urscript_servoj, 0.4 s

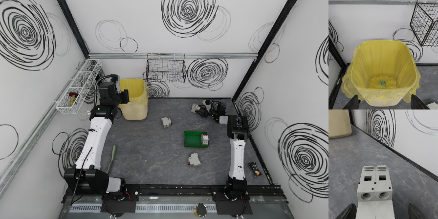R joints -6 147 95 28 -61 -21, 594 -220 42, 54 82 -20, 84 -55 0, 59. L joints 0 80 86 -28 -1 0, 435 301 375, 93 -1 -37, -1 -100 0, 59. Camera -130 64 888, 65 0 -76, 0 -100 0
servoj([-0.1108, 2.5670, 1.6558, 0.4939, -1.0606, -0.3658]) # right
rq_move(94) # right
servoj([-0.0069, 1.3926, 1.4985, -0.4882, -0.0098, 0.0002]) # left
rq_move(94) # left

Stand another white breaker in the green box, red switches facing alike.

servoj([-0.1069, 2.5701, 1.6760, 0.4966, -1.1038, -0.3555]) # right
rq_move(95) # right
rq_move(96) # left
